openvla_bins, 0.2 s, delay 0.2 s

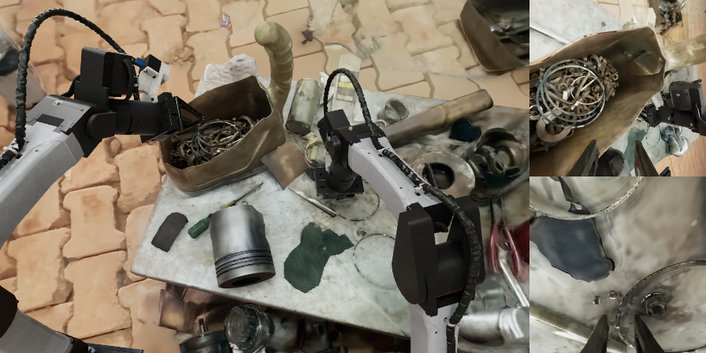R 160 47 831, 0 45 89, 100 -4 2, 25. L -138 -108 673, 65 -8 75, 73 -19 -65, 33. Camera 776, 0 -45 -89

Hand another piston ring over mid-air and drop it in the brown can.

128 129 128 127 128 128 61 156 161 116 134 137 126 114
